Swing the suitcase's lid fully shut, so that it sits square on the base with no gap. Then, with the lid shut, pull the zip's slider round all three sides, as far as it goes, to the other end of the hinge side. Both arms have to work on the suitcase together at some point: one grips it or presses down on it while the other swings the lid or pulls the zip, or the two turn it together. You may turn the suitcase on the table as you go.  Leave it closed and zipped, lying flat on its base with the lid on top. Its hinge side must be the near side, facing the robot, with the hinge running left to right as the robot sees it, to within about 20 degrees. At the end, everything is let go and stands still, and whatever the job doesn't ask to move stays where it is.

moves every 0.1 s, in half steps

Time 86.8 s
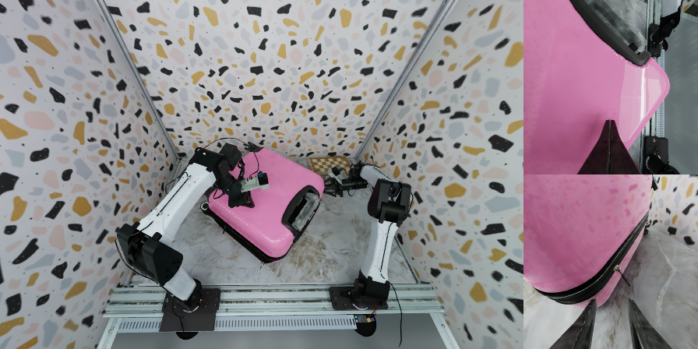C549 R576677377407535508514513598042 L493639329556582491513480403000

L499500496
hold
hold
hold
R495504515501498502500 L509508505509506505500
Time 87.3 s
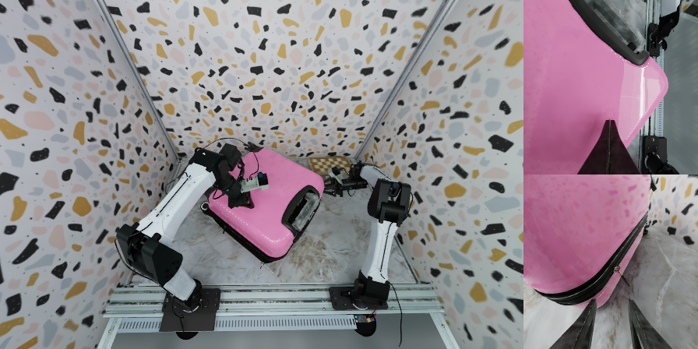C549 R576677378407535509514514598042 L493639328556582490513480403000

R490506530501498504500 L514516509515510511500
R486508540502496506500 L520524513522516517500
R482508535501496508500 L521528522527516519500
R483502522500496506500 L518534529526516522500
R485500506 L514540531525514525500
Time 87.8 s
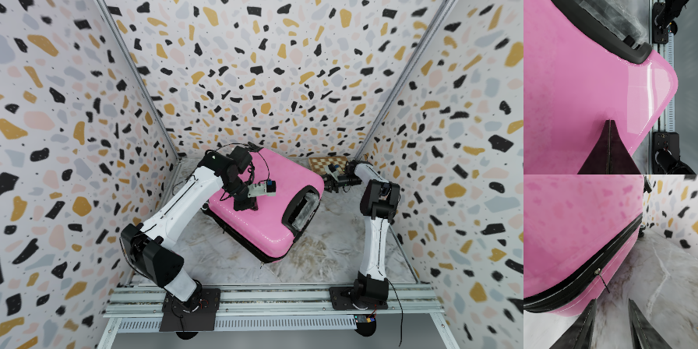C549 R573680385406532507512512599042 L497642327547588495504492400000

R481498497 L499552524513508527500
R479498495 L486558519502504527500
R477502496 L477558513495500526500
R483494500 L483548511493500520500
R488484503508500499500 L478556509490498523500
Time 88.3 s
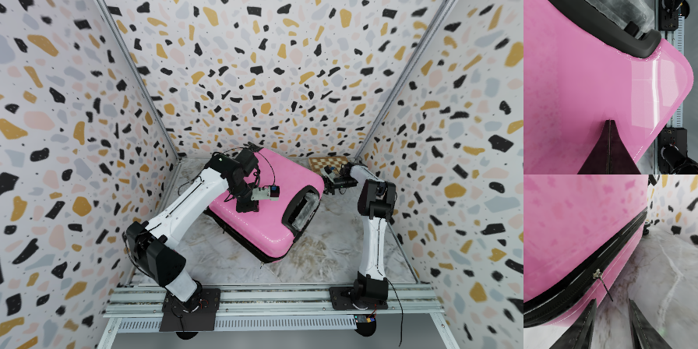C549 R569683384405531505511517598042 L497645328541591496501495400000

R490478502510502498500 L475562508489498526500
R491478499508502499500 L472568507488498529500
R489472500510500498500 L470572505486498529500
R491468504514500499500 L467578504483498533500
R490468502514500499500 L465582503482498535500
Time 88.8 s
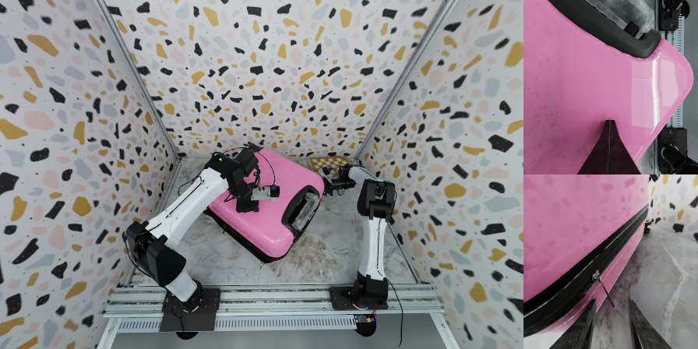C549 R567685383405531505511518598042 L497645328541591496501495400000

R491468499513500499500 L461586500481498538500
R493468503513500499500 L460588501481498538500
R495468504513500499500 L460588501481498538500
R499468503512500497500 L460588501481498538500
R499468503512500497500 L461588500481498538500
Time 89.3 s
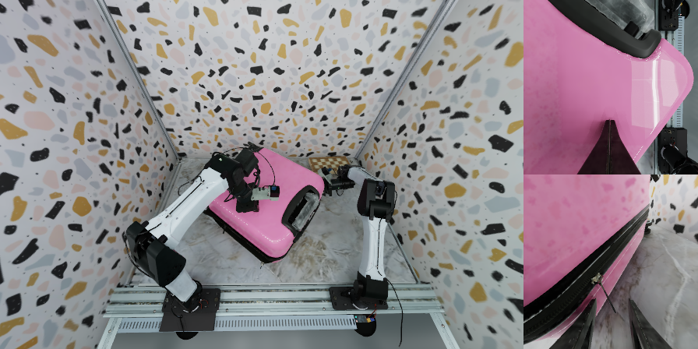C549 R566685383405531505511518598042 L497645328541591496501495400000

R500468500512500497500 L460588501481498538500
R500468500512500497500 L460588501481498538500
R501472502510500498500 L461588500481498538500
R499482503508500499500 L461588500481498538500
R500498500 L460588501481498538500
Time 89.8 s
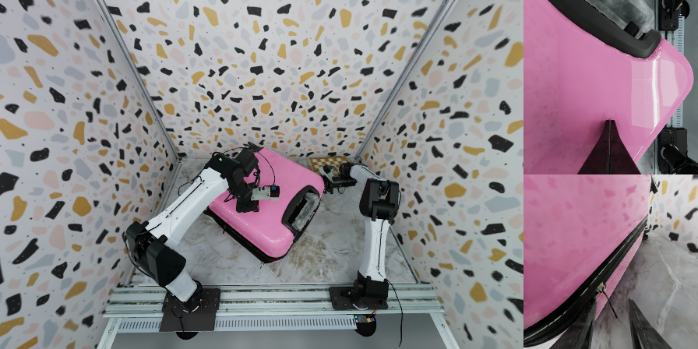C549 R566680384405531507512512599042 L497645328541591496501495400000

R499508498 L460588501481498538500
R499506498 L461588500481498538500
R500506500 L460588501481498538500
R500504500 L460588501481498538500
R500504500 L460588501481498538500
R500504500 L460588501481498538500
R500504500 L460588501481498538500
R500504500 L460588501481498538500
R500504500 L461588500481498538500
L461588500481498538500
R500504500 L460588501481498538500
L460588501481498538500
L460588501481498538500
L460588501481498538500
L460588501481498538500
L460588501481498538500
L460588501481498538500
R500504494498500501477 L460588501481498538500
